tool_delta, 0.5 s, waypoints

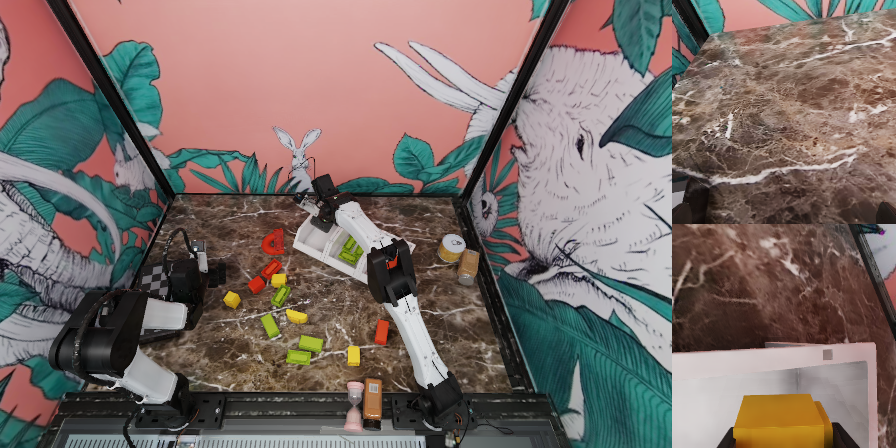R -40 804 680, -21 83 51, 48 -37 79, 42. L -397 805 504, -21 42 88, 97 20 14, 91. Camera 887, 1 77 63, 100 -1 0

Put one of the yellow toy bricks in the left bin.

R500508508495500502458 L500500500
